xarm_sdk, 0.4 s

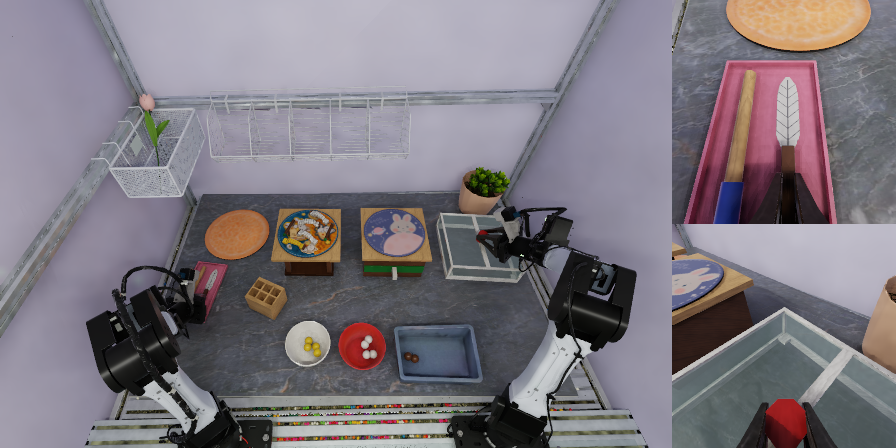R 477 -379 116, 69 62 -38, 66 -75 -3, 24. L 348 442 19, 77 -13 -63, -16 -99 2, 9. Camera -113 52 887, 64 0 -77, -2 -100 -1
right.set_servo_cartesian([477.3, -378.8, 116.0, -174.8, -67.3, 36.4])
right.set_gripper_position(219)
left.set_servo_cartesian([347.8, 442.2, 19.0, 178.5, -51.2, -8.0])
left.set_gripper_position(84)

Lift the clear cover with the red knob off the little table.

right.set_servo_cartesian([474.9, -372.1, 99.1, -177.6, -68.2, 40.4])
right.set_gripper_position(87)
left.set_servo_cartesian([347.9, 442.3, 19.1, 178.6, -51.3, -8.1])
left.set_gripper_position(0)
